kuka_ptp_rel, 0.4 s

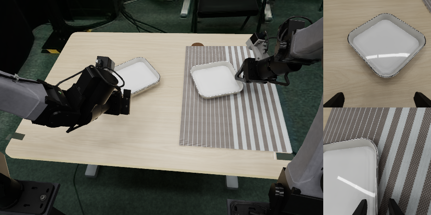R joints -7 111 62 -12 -29 -13, 432 -276 31, 47 43 -77, 30 -90 -33, 29. L joints -50 88 31 11 -35 -31, 296 114 69, 80 -7 -59, -9 -100 -1, 92. Camera -127 -99 567, 61 11 -79, 11 -99 -5

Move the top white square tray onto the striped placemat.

R: PTP_REL {A1 -2.94, A2 -3.05, A3 2.36, A4 -6.73, A5 -1.32, A6 -2.80}
R: GRIP(64.9)
